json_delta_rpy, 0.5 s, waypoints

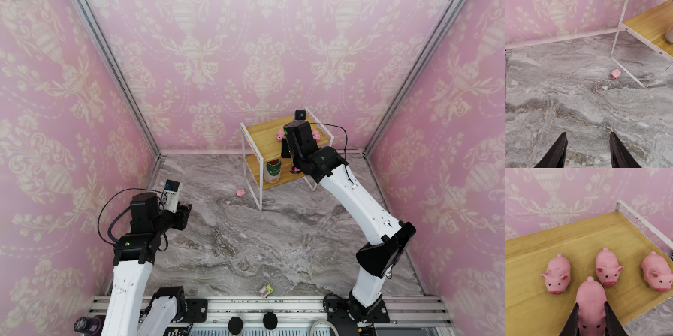R 457 -98 371, 88 -4 -47, -4 -100 1, 23. L 268 280 253, 78 -22 -59, -26 -97 1, 42. Camera -101 42 906, 63 1 -77, 0 -100 -1

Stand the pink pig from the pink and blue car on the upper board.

{"right": {"position": {"x": 5.1, "y": 3.0, "z": -19.8}, "rotation": {"roll": 0.2, "pitch": 0.4, "yaw": 0.5}, "grip": 0.00}, "left": {"grip": 0.46}}
